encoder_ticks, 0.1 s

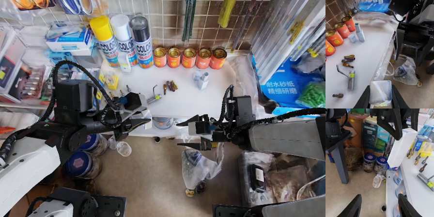R joints 10 98 27 10 -73 -72, 224 -27 54, -2 97 -26, 98 8 20, 55. L joints -6 63 27 -10 48 46, 251 79 122, 39 -79 -48, -92 -38 -13, 28. Camera 56 0 549, 46 6 -89, 7 -100 -3
2163,3166,2360,2164,1219,1233,55,1985,2766,2360,1934,2597,2569,28

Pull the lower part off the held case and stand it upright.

2185,3182,2339,2233,1193,1298,54,1942,2746,2334,1921,2656,2626,0
